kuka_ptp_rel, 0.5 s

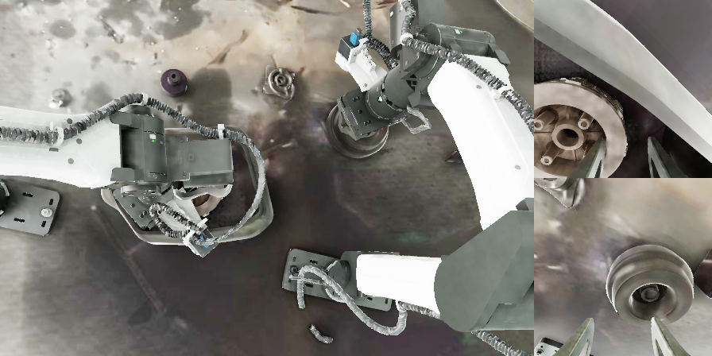R joints 11 90 65 -65 0 -26, 260 -236 86, -1 1 -100, 61 -79 -1, 52. L joints -72 88 51 -48 10 54, 56 33 36, -13 -12 -98, -81 59 4, 39. Camera -1 -4 703, 20 -16 -97, 22 -95 21

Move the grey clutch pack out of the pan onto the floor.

R: GRIP(51.7)
L: PTP_REL {A1 0.13, A2 1.52, A3 -0.70, A4 2.00, A5 -0.02, A6 0.31}
L: GRIP(38.6)
